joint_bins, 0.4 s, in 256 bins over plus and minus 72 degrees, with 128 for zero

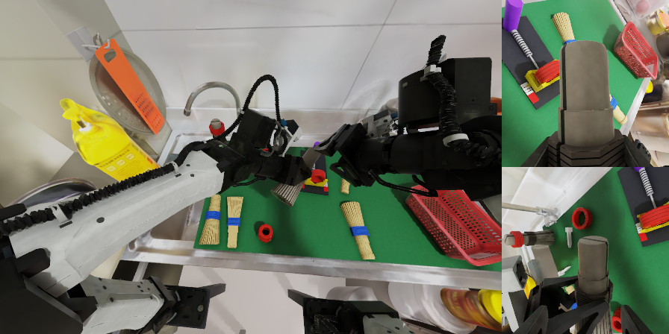R joints 4 73 77 -58 -20 45, 314 -150 257, 53 38 -76, -38 -70 -61, 59. L joints -35 95 70 -16 33 -20, 317 -103 185, 20 -81 -55, -58 -55 60, 52. Camera 78 -2 556, 55 7 -83, 7 -100 -3

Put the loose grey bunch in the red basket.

128 128 127 129 128 128 163 128 128 128 128 128 128 28
